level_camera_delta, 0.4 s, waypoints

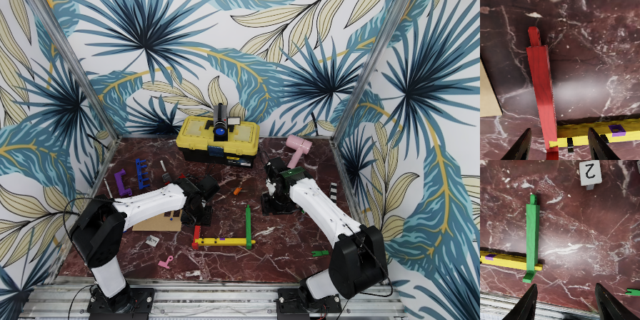R 126 759 365, -12 99 8, 99 11 13, 55. L -136 835 356, 3 100 4, 100 -3 -8, 55. Camera 898, 1 79 62, 100 -2 0

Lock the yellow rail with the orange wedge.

R501492500503498501501 L541488544510529492501
